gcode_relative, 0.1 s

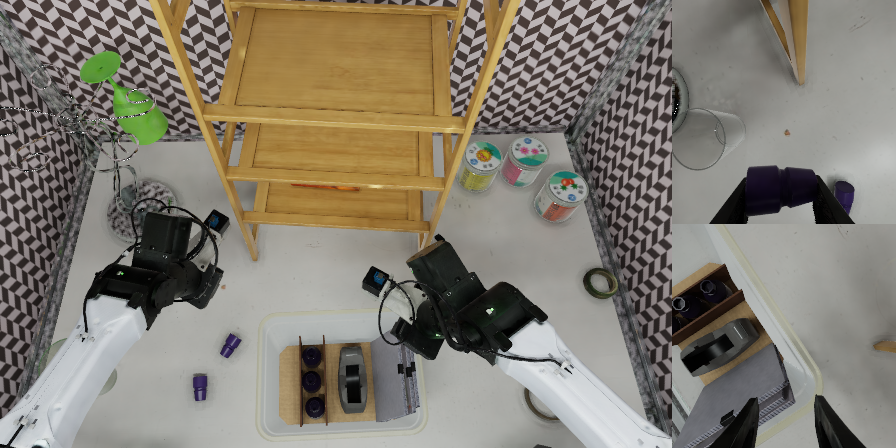R 243 -110 166, 23 35 -91, 86 -51 2, 42. L 347 225 141, 46 -12 -88, -49 -86 -15, 44. Camera 15 -3 941, 47 0 -88, -2 -100 -1

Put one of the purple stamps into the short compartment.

T1 G91 G1 X6.0 Y-13.3 Z0.5 A0.1 B-0.2 C-2.8 S41.5
T2 G91 G1 X-8.6 Y-7.7 Z2.5 A1.1 B1.0 C-2.6 S39.7
